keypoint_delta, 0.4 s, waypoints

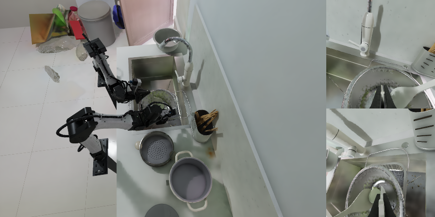R 22 876 480, 59 52 62, 31 56 -77, 4. L -92 878 615, 95 9 31, 32 -21 -92, 3. Camera 1245, 0 87 49, 100 0 0

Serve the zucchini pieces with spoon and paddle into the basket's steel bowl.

R493504485504512488500506493 L512459554497541481501544471
